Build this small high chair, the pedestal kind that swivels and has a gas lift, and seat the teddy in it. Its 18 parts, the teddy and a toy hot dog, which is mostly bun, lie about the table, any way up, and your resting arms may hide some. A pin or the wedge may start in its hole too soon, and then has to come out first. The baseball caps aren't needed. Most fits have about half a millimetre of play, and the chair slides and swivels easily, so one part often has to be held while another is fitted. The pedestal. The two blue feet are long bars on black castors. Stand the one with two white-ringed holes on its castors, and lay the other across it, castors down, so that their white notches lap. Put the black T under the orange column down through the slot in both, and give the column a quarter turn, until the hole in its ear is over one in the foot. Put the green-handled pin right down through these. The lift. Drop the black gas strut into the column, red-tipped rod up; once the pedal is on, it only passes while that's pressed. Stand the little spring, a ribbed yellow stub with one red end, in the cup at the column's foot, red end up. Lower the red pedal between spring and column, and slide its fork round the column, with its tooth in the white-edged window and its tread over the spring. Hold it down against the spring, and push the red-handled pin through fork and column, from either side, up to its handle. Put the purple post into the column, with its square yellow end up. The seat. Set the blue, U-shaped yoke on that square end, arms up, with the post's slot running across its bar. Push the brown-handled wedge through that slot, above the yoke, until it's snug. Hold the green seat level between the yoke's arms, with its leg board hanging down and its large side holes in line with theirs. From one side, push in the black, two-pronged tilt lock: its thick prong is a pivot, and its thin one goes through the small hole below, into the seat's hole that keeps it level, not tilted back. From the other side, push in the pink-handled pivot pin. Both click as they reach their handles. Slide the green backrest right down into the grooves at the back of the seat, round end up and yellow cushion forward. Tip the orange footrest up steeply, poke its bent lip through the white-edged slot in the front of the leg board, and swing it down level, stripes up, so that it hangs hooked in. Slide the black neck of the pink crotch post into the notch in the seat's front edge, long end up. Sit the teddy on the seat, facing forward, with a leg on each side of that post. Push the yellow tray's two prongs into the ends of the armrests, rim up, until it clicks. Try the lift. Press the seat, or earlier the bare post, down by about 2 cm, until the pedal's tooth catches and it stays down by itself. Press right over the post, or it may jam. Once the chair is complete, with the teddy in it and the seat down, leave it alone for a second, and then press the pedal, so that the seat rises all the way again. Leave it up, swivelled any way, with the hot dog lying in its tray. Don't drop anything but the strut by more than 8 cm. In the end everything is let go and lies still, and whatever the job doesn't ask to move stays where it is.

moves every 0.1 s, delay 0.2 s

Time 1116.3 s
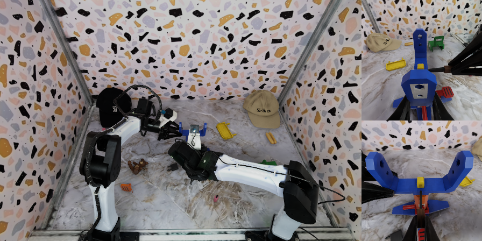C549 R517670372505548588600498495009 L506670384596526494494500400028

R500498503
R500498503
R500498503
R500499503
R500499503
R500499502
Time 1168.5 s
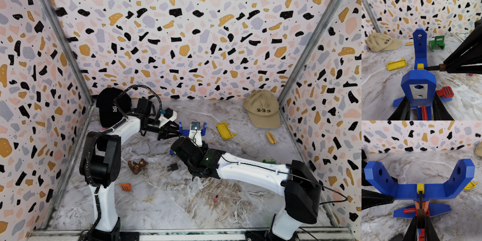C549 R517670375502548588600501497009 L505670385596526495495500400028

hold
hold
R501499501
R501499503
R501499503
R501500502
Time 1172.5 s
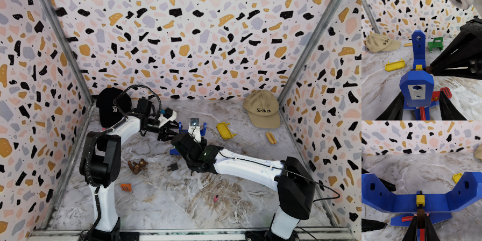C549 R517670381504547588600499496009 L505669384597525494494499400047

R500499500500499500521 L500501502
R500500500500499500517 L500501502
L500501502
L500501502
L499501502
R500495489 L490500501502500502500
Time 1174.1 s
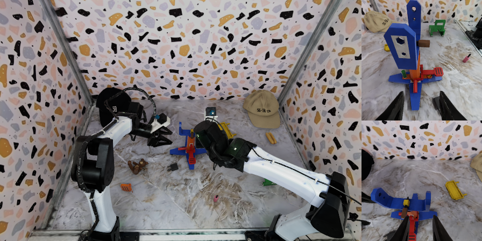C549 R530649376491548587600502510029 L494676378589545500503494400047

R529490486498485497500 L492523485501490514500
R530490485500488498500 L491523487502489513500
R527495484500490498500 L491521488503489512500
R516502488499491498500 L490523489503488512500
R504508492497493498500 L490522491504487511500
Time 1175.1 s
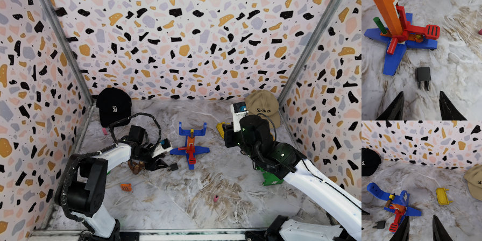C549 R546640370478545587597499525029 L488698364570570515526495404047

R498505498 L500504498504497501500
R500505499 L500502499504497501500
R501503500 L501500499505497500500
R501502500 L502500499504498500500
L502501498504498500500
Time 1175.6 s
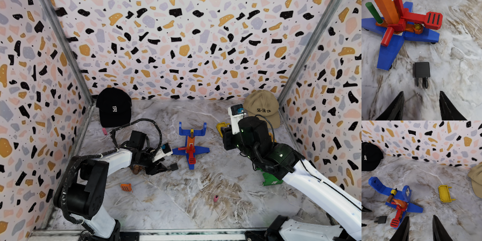C549 R545642370476547585596499528029 L488703361567572518529496404047

L501499500504498500500
L501498501504498500500
L501495502504499500500
L501493503504499499500
L501493502503499499500
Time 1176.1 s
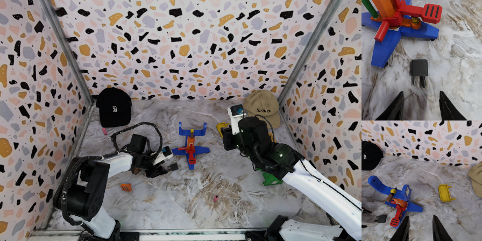C549 R545642369476547585596499528029 L488705360566572519531497405047

L501493502503499499500
L501495501
L501498501
hold
hold
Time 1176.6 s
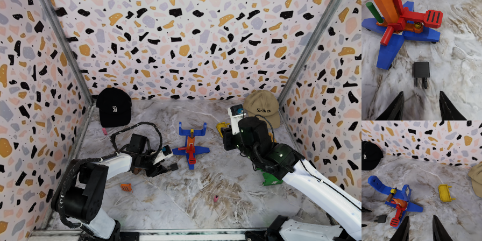C549 R545642369476547585596499528029 L488703361567571522531500405047

hold
hold
L507507503
L513512506500499500500
L512513506
L510515506
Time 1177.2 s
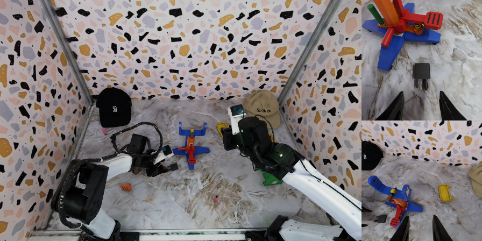C549 R545642369476547585596499528029 L490703361567571522531501405047

L509514507
L510514506
L509514505
L505511505
L504510504
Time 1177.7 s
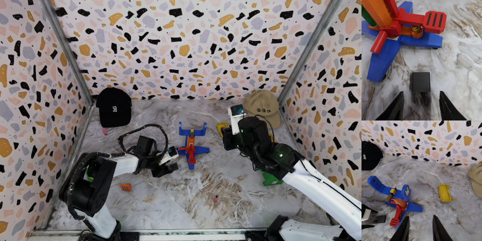C549 R545642370477547585596499527029 L495708362567571522531500405047

L504510504
L506511502499501500500
L506512502
L504510502
L502507503
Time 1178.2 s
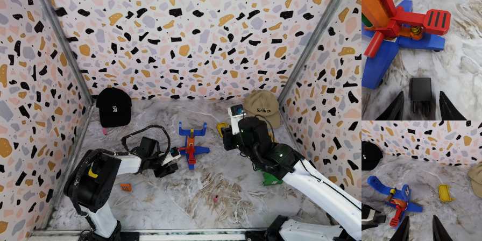C549 R545642370477547585596499527029 L497710363567571522531500405047

L501504503
L501504502
L500504502
L500504502
L500504501
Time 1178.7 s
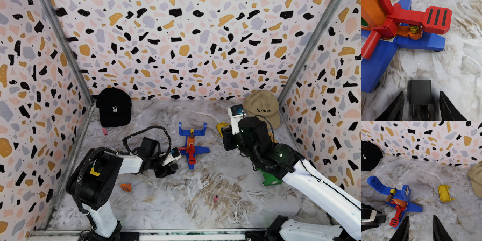C549 R545642370477547585596499527029 L497711363567571522531501405047

L501501502
L501499503
L501498503
L501498503
L501498502
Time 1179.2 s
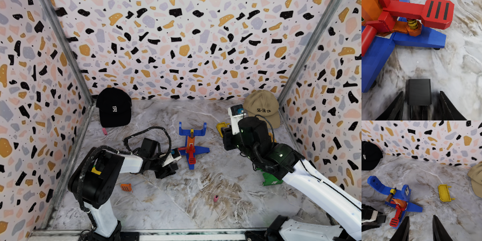C549 R545642370477547585596499527029 L497712363567571522531500405047

hold
hold
hold
L500500500500500500471
L500500500500500500471
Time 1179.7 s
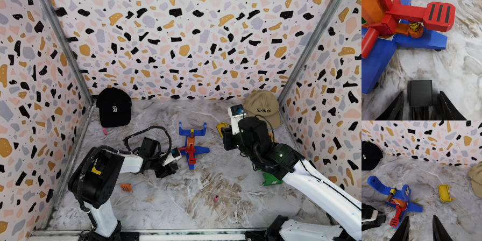C549 R545642370477547585596499527029 L497712363567571522531500405047

L500500500500500500485
L500500500500500500489
L500500500500500500489
L500500500500500500489
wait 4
R495506500500493497500 L500487498498500500490
R490513500500485493500 L500475496497500500490
R487517499500481492500 L506462493492500498490
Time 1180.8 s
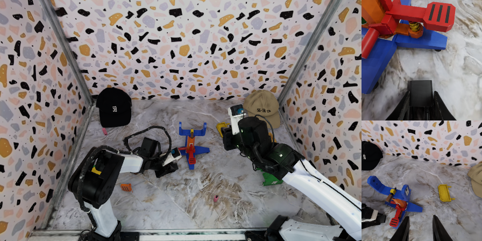C549 R545642370476547585596498528029 L497712364567571522531500405031

R484516498500479493500 L511454490489501496490
R483512497501479494500 L515454486485502495490
R482511497503477495500 L518460477478503495490
R481513496503475494500 L520464470473504494490
R483510496503480496500 L515474471477503495490
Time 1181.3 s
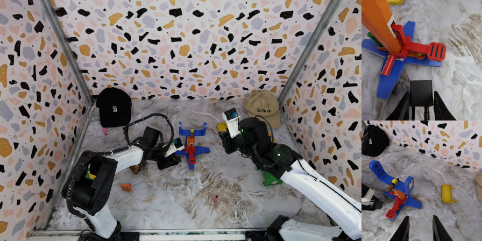C549 R543649369466552578588489546029 L502696366569570516531491405031

R482508494505478497500 L515478469475503496490
R482509493506476497500 L516480466471503496490
R483511492507473496500 L520475466469503496490
R482509490508471497500 L521473466467503496490
R481506488510470498500 L519474464466502497490
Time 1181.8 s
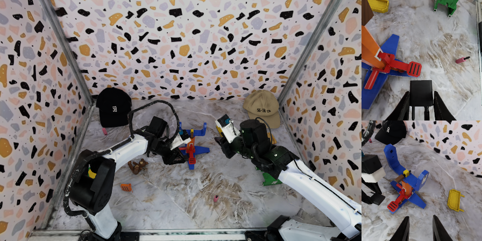C549 R539656368452554569574482565029 L510684360573568497527467410031

R481507487510470498500 L518475463465502498490
R481506485512470499500 L517476464467502499490
R482505485513470500500 L516477467469502500490
R484505483513470500500 L509484474476502500490
R485503483514470501500 L503491480483501500490
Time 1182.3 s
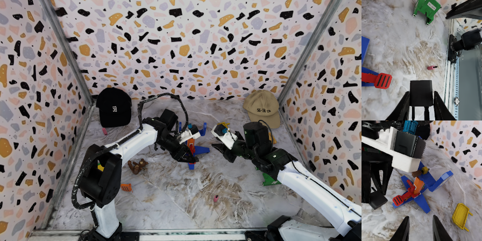C549 R535662364434551555547471583029 L519673352574561473524438425031

R486502481515470502500 L498496485488500500490
R487504480516471503500 L498498488491500500490
R488504478516471504500 L498498490493501500490
R489502478517472505500 L498498491494501499490
R490500477518472506500 L499498493495501499490
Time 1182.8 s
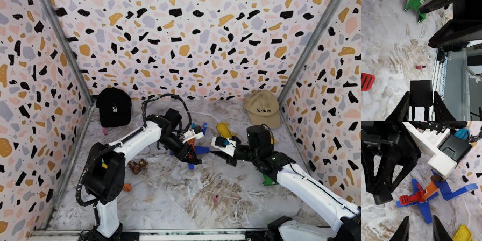C549 R533666359421545543524459588029 L520672349574559468524432431031

R491500476518472506500 L500498496
R493501475518473507500 L500500498
R494501476517476507500
R495500478514480506500
R495499481511483506500
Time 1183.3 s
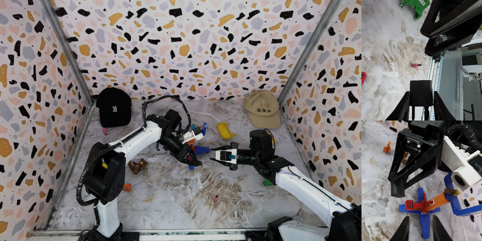C549 R532668353410534526502441581029 L520672347574557464524428435031

R495500484509486506500
R496504485507488505500
R497505485506489505500
R497504486506489505500
R498502487505490504500
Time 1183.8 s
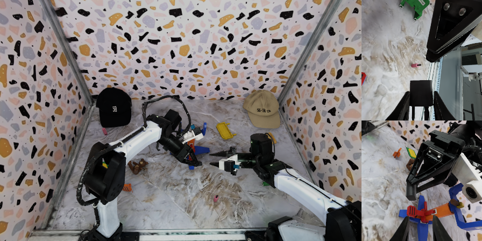C549 R531670349406529519495433574029 L520672347574557464523428434031

R498501489503492503500
R499499490502494503500
R499500491500495502500
R499500492499496502500
R499500492499496502500
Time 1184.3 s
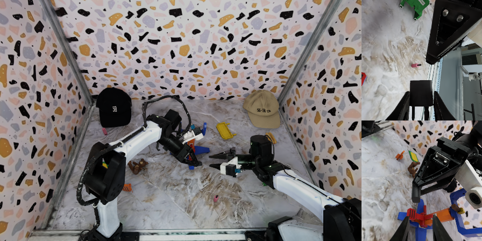C549 R531670348405526516493429570029 L520672347574557464523428434031

R499500492499496502500
R499500493499497502500
R500500495
R500499497
hold
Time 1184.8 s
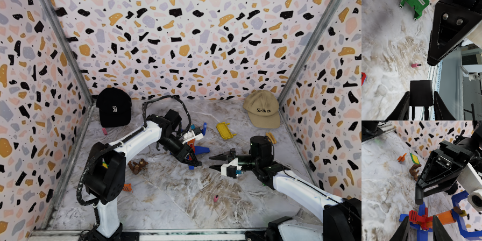C549 R530671346404524513492430571029 L520672347574557464523428434031

hold
hold
hold
R491502503499502500500
R483504506498503499500
R484505507498503499500
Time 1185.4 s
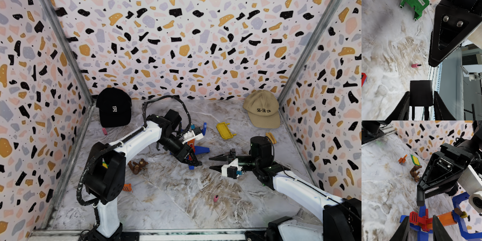C549 R530670346404524513492430571029 L520672347574557464523428434031

R483507508498504499500
R485506510499504499500
R484506508500503499500
R486507508500503498500
R490504508500504499500
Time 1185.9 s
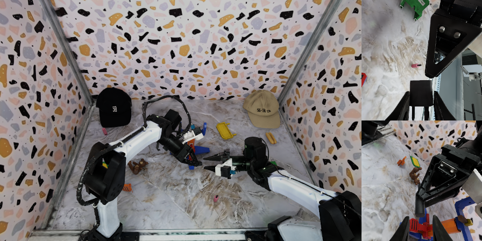C549 R524672346404524512492431572029 L520672347574557464523428434031

R491503508501503499500
R491503507
R489505505501501499500
R489504505
R491503505
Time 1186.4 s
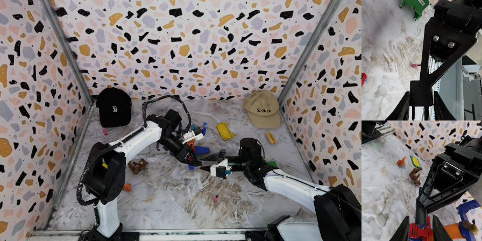C549 R521673346404524512492431572029 L520672347574557464523428434031

R494501506
R496500507
R497501506
R497501506
R497501506
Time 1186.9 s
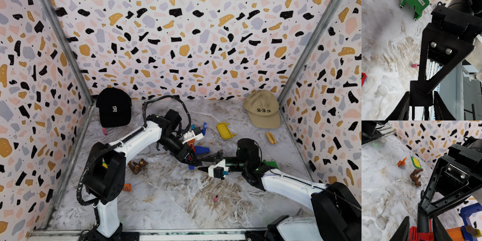C549 R519673346404524512492431572029 L520672347574557464523428434031

R497501505
R498499504
R498497503
R499496503
R499497502
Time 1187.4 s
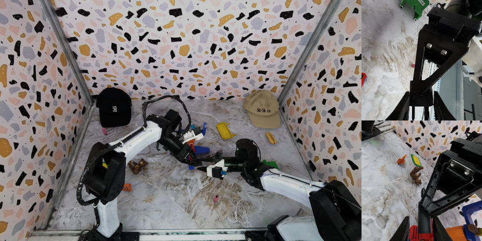C549 R519674347404525514492431572029 L520672347574557464523428434031

hold
hold
hold
R500500499500499500476
R500500499500499500476
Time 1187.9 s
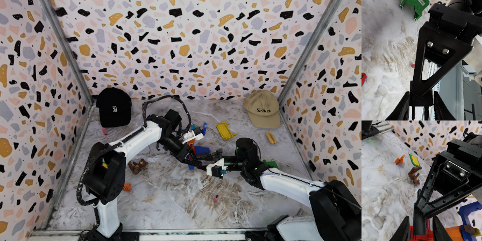C549 R519674348404525514492430571029 L520672347574557464523428434031

R500500499500499500489
R500499500500500500493
R500499500500500500493
R500499500500500500493
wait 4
L500500499500500501522
L500500499500500500522
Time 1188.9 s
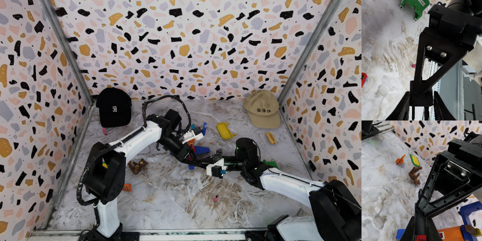C549 R519674348404525514492431572013 L520672348574557464523429434031

L499500500500500500515
R501502499
R501502498
R501502498
R501502498 L490491504502501499500
R501502498 L479483510505502498500
R501502498 L471477518511501496500
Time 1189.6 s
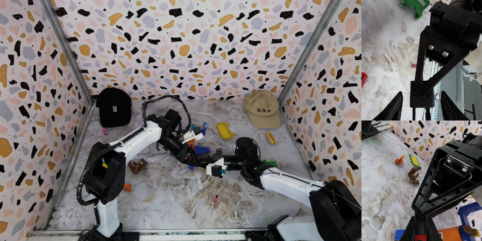C549 R518673348404525514492430571013 L519672347574557464523429434051

R501502499 L466478523515500495500
R501502499 L469483518515500495500
R501502499 L469481517518501495500
R501502499 L467476518521500495500
R500502499 L471476515520500495500
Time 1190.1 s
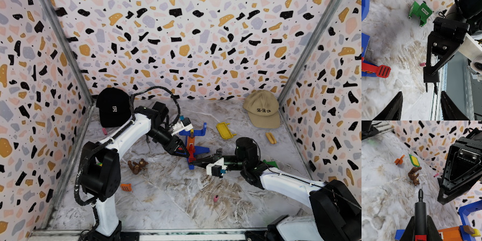C549 R518673348404525514492430571013 L508667357577557473521437425051

R500501499 L469476515522500496500
L468478515524500496500
L472481512520500497500
L469482513522500498500
L467483513523500499500
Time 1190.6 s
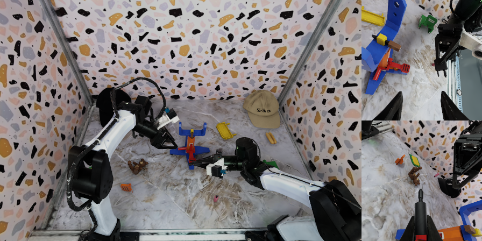C549 R519674348404525514492431572013 L496660365581557490521454414051

L472486510520500499500
L469485510522499500500
L467485509524500501500
L473488506520500502500
L469488507519498503500
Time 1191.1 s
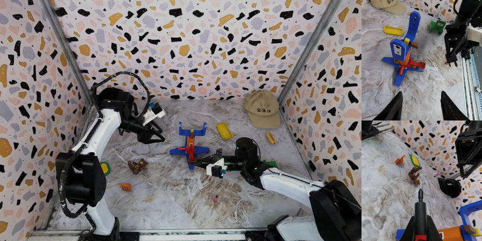C549 R519674348404525514492431572013 L484656371582557505523475406051

L466489506519497503500
L474491503515498502500
R506508512498501496490 L483493501510499502500
R511515524496502492490 L496496498506501501500
R511516527496502491490 L500497496504501501500
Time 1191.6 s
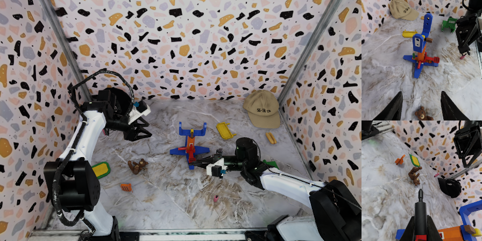C549 R519674348404526513492431572013 L472653375580556519528493404051

R514518533494502491490 L500497496503501500500
R517520531492501491490 L500497496503500500500
R520522534490501490490 L500497497
R514516522493500493490 L500497498
R516516518491499494490 L500498500
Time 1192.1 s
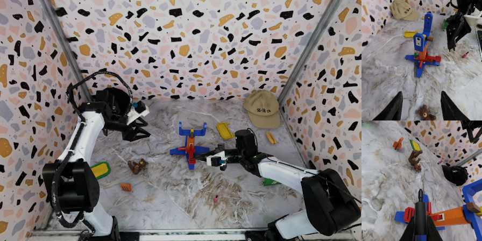C549 R525681361409538517489439579013 L472653374580556520527495404051

R520518518489499494490
R526521527487501494490
R519516519490500496490
R520516513489499497490
R523517512487499498490
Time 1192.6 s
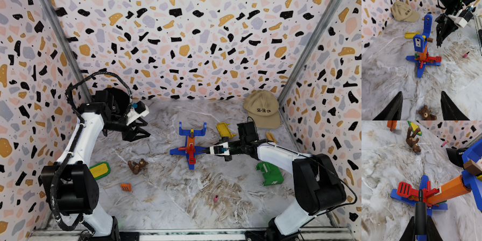C549 R534688372414548516489450586013 L472652374580556521527497404051

R529518519485500498490
R524515513488500499490
R524514508487499500490
R526514505485499502490
R532516511483500503490
